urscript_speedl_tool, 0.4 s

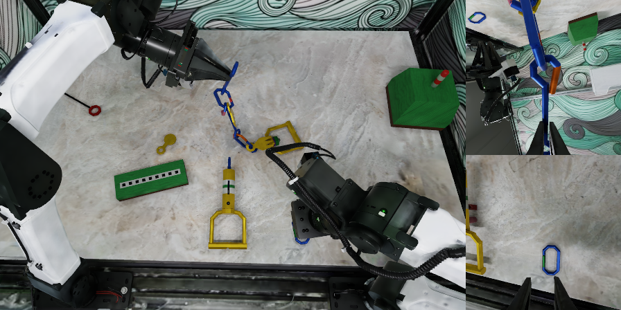R 137 599 146, -16 95 25, 98 12 16, 22. L -24 421 354, 90 37 -21, 31 -22 93, 6. Camera 698, -2 91 42, 100 2 0

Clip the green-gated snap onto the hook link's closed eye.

speedl(in_tool([-0.033, 0.034, 0.022, -0.20, -0.03, 0.01]), a=5) # right
rq_move(196) # right
speedl(in_tool([0.000, 0.000, 0.000, 0.00, 0.00, 0.00]), a=5) # left
rq_move(255) # left
